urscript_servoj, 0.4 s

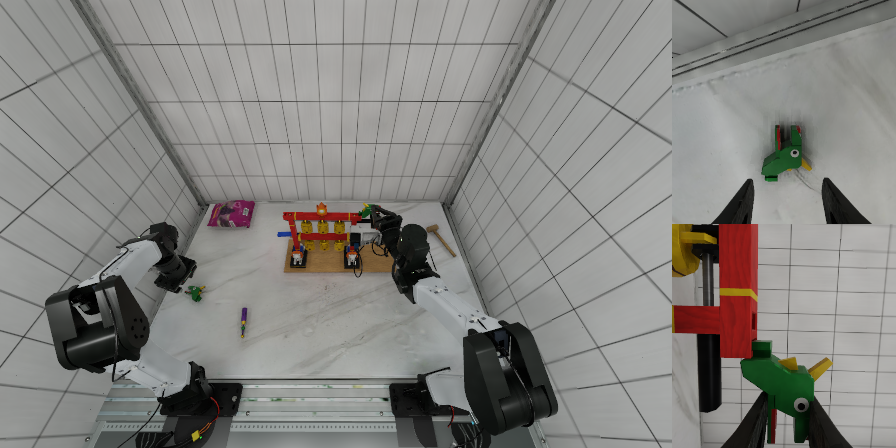R joints 13 81 44 38 -8 -90, 434 -173 277, 93 37 1, -1 1 100, 28. L joints 21 98 70 -54 -8 -53, 303 444 75, 6 20 -98, 96 -27 0, 51. Camera -47 -62 794, 64 1 -77, 0 -100 -1
servoj([0.2304, 1.4077, 0.7703, 0.6593, -0.1401, -1.5757]) # right
rq_move(178) # right
servoj([0.3656, 1.7110, 1.2254, -0.9488, -0.1466, -0.9299]) # left
rq_move(113) # left

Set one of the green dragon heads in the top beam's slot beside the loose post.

servoj([0.2331, 1.4145, 0.7588, 0.6763, -0.1354, -1.5735]) # right
rq_move(216) # right
